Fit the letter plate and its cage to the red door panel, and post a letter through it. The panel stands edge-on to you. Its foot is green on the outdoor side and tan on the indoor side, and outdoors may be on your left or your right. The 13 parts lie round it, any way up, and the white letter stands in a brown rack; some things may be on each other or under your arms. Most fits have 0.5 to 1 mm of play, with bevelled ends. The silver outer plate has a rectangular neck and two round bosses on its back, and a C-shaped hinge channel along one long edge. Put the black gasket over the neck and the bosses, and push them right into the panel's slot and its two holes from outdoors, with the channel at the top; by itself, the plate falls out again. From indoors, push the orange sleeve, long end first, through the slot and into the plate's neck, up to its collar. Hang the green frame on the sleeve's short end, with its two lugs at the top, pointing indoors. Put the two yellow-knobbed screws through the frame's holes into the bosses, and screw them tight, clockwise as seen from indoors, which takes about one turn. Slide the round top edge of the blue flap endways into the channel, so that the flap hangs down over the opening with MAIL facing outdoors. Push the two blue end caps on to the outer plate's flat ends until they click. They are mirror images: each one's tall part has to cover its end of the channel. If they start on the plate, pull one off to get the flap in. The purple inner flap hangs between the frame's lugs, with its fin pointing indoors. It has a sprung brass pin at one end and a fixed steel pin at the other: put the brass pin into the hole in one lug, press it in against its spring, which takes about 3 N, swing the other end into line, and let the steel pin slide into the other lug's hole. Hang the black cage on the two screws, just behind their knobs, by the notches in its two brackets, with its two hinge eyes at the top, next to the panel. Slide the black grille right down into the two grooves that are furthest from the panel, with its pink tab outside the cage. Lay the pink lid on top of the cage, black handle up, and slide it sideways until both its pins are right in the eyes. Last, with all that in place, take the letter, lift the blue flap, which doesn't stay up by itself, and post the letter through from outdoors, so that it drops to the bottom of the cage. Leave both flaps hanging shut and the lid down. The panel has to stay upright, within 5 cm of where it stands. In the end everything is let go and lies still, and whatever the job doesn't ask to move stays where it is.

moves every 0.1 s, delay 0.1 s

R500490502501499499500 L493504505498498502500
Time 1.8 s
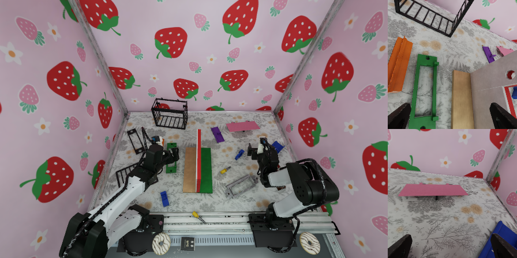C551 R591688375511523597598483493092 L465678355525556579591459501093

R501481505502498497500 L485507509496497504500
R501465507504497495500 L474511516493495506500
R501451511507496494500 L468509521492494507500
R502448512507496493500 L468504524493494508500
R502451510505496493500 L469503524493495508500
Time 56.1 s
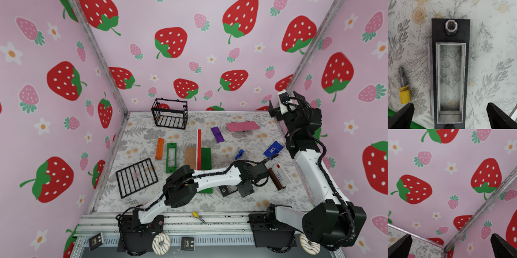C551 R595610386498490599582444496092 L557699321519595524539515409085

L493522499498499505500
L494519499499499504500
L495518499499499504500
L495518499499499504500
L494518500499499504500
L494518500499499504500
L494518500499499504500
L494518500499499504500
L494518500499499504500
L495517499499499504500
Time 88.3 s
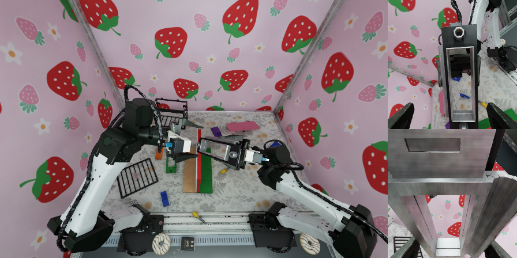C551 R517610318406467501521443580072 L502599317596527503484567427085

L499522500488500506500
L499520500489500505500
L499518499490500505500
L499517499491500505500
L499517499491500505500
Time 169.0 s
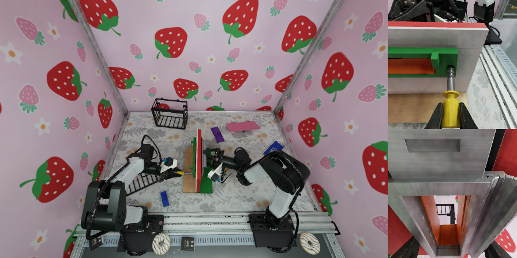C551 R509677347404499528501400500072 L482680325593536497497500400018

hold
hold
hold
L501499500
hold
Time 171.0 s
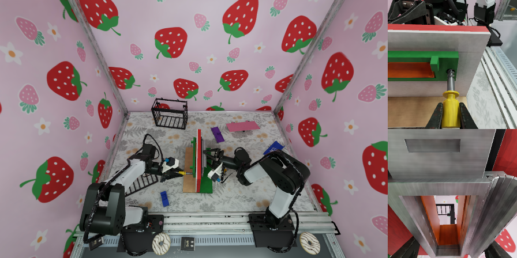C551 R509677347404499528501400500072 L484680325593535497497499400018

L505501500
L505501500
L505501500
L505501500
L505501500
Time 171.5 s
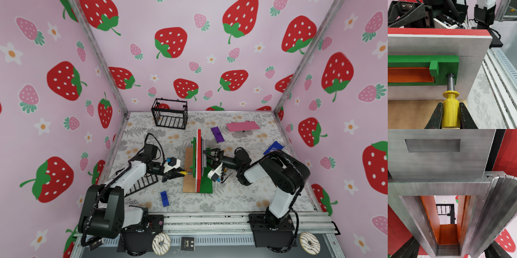C551 R509677347404499528501400500072 L486679325594535497497499400018

L505501500
L505501500
L505501500
L505501500
L506501500
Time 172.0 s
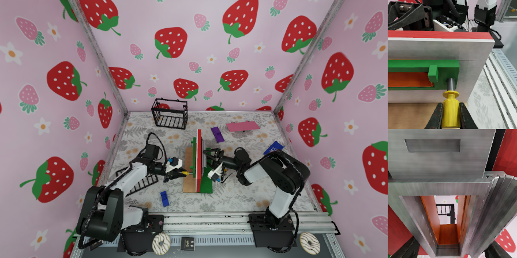C551 R509677347404499528501400500072 L488679325594535497497499400018

L506501500
L506501500
L506501500
L505502500
L503502500
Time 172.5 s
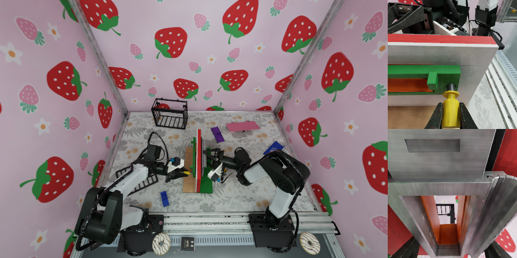C551 R509677347404499528501400500072 L490679325594535497497499400018

L501502500
L501502500
L501502500
L501502500
L501502500
L501502500
L501502500
L500500500500500500490
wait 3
L500500502501500500534
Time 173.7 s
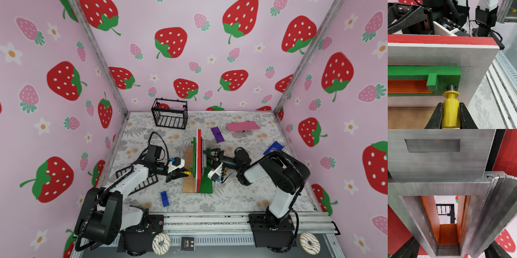C551 R509677347404499528501400500072 L491679325594535497497498400018

L500500503502499501534
L500500504502499501523
L499500505
L495500505501498500500
L492500506
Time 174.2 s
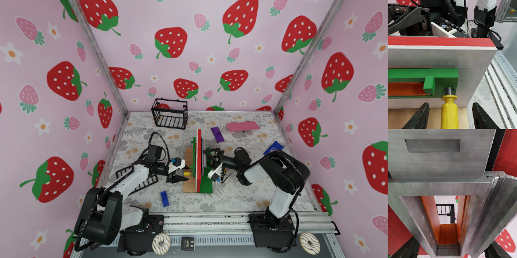C551 R509677347404499528501400500072 L491679324594535496496499400050

L490500505
L492500504498498494500
L495498504495498489500
L497498503493497485500
L498497504492497484500
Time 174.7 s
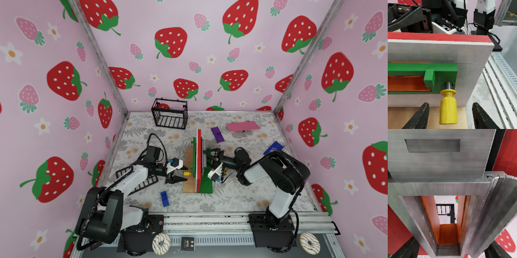C551 R509677347404499528501400500072 L490680323595530496497496400050

L498494506494497484500
L499491509496497486500
L498490510498497488500
L498490511499498490500
L498491511500498492500
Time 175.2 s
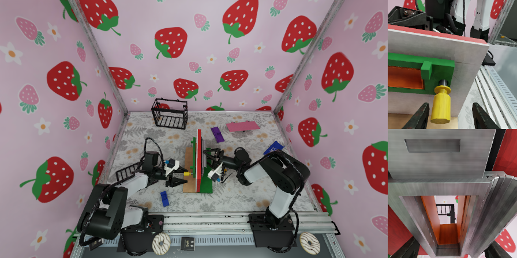C551 R509677347404499528501400500072 L490681322599514496498486401050

L498492511501497493500
L497493509501497494500
L497493510502497494500
L497492511503497495500
L497492511503497496500
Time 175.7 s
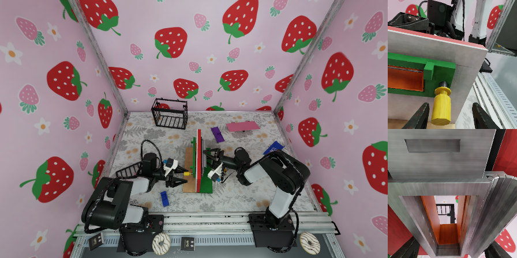C551 R509677347404499528501400500072 L490681322600506496497481402050

L497492511504497498500
L497493510504497499500
L497496510503496499500
L497496510503496500500
L497497510503496500500
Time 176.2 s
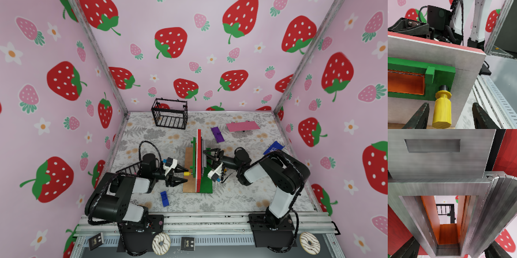C551 R509677347404499528501400500072 L490679322600504495496482402050

L496499509503496500500
L497499509503496500500
L497499509503496500500
L496499509502496500500
L496500509502496500500
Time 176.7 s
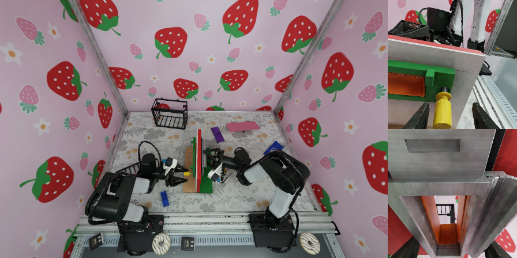C551 R509677347404499528501400500072 L490679322600503495496483402050

L496501509501496500500
L497501509501496501500
L497501509501496501500
L497501509501496501500
L497500510502496500500
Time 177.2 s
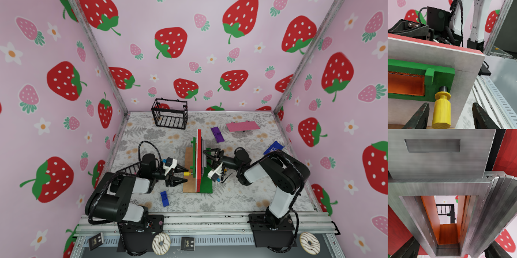C551 R509677347404499528501400500072 L490679322600503495495482402050

L497499510503496500500
L497499510503496500500
L497500509503496500500
L497500509502496501500
L497500509502496501500
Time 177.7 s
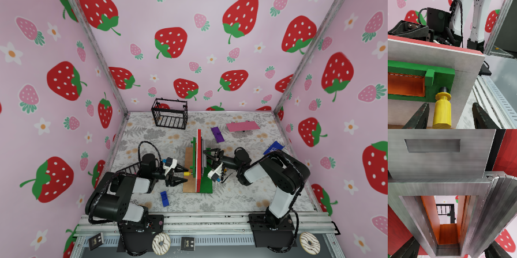C551 R509677347404499528501400500072 L490679322600503495495483402050

L497501509501496501500
L497499510502496500500
L497499510503496500500
L497499510503496500500
L497500510502496500500
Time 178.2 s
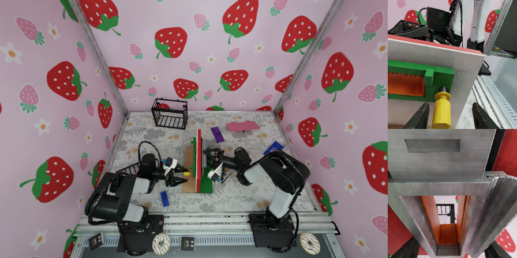C551 R509677347404499528501400500072 L490679322600503495495483402050

L497501510502496501500
L497501509501496501500
L497501509501496501500
L497499510502496500500
L497498510503496500500
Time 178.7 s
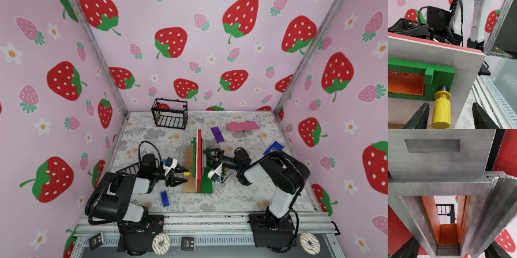C551 R509677347404499528501400500072 L490679322600504495495482402050

L497498511503496500500
L497499510502496500500
L497500510502496500500
L497500510502496501500
L497500510502496501500
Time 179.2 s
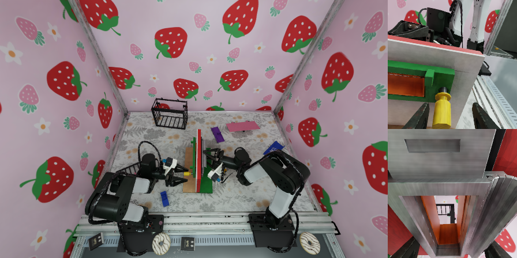C551 R509677347404499528501400500072 L490679322600503495495483402050

L497500510502496501500
L497499510503496500500
L497498511503496500500
L497498511503496500500
L497499510503496500500
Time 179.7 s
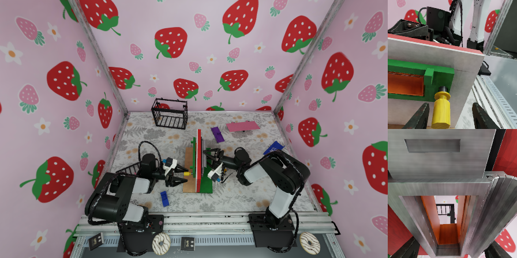C551 R509677347404499528501400500072 L490679322600503495495482402050

L497499510502496500500
L497500510502496500500
L497501510502496501500
L497501510502496501500
L497500510502496501500
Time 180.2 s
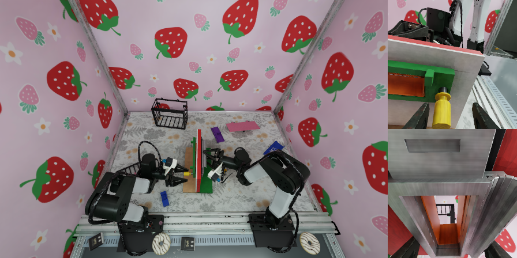C551 R509677347404499528501400500072 L490679322600503495495482402050

L497499510503496500500
L497498511503496500500
L497498511503496500500
L497499510502496500500
L497499510502496500500
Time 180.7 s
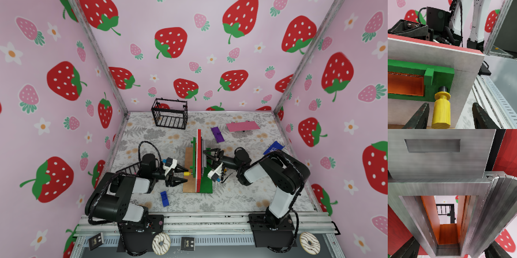C551 R509677347404499528501400500072 L490679322600503495495483402050

L497500510502496501500
L497500510502496501500
L497500510502496501500
L497499511503495500500
L497498511503495500500
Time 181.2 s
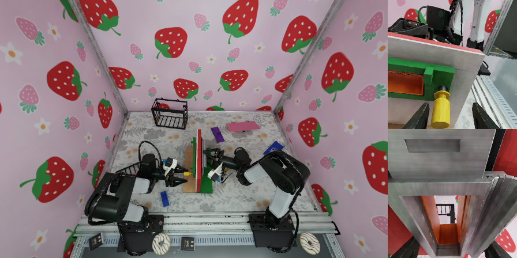C551 R509677347404499528501400500072 L490679322600504495495482402050

L497498511503495500500
L497500510502496501500
L497501510502496501500
L497501510502496501500
L497499511503496500500
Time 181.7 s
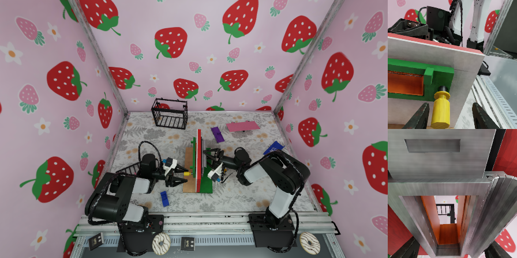C551 R509677347404499528501400500072 L490679322600504495495481402050

L497498511503495500500
L497498511503495500500
L497499511503496500500
L497500510502496501500
L497501510502496501500
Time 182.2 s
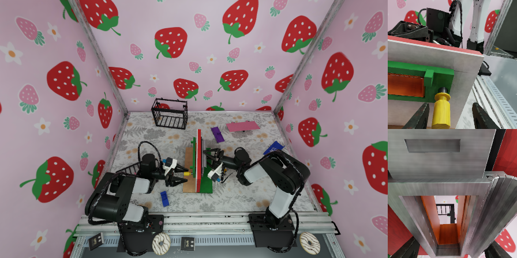C551 R509677347404499528501400500072 L490679322600503495495483402050

L497500510502496501500
L497499511503496500500
L497498511503495500500
L497498511503495500500
L497499511503496500500
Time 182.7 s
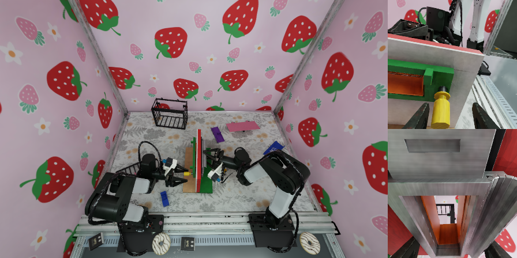C551 R509677347404499528501400500072 L490679322600503495495483402050

L497501510502496501500
L497501510501496501500
L497500510501496501500
L497499511503496500500
L497498511504495500500
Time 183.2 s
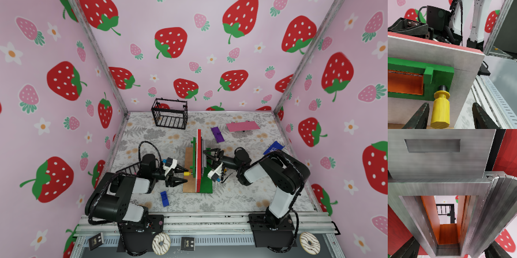C551 R509677347404499528501400500072 L490679322600504495495481402050

L497498511504495500500
L497499511503496500500
L497500510502496501500
L497501510501496501500
L497500510501496501500
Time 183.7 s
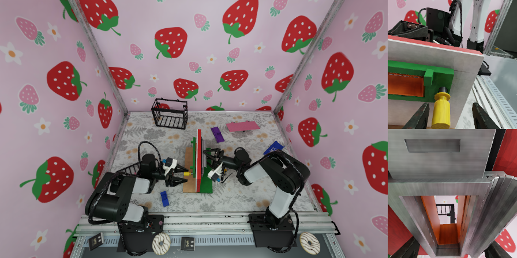C551 R509677347404499528501400500072 L490679322600503495495482402050

L497499511503496500500
L497498511503496500500
L497498511504496500500
L497499511503496500500
L497499511503495500500
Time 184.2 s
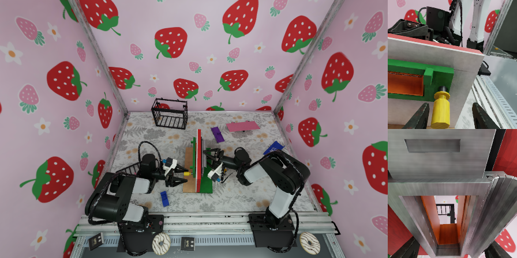C551 R509677347404499528501400500072 L490679322600503495495482402050

L497499511502496501500
L497500510502496501500
L497500510502496501500
L497498512503495500500
L497498512503495500500
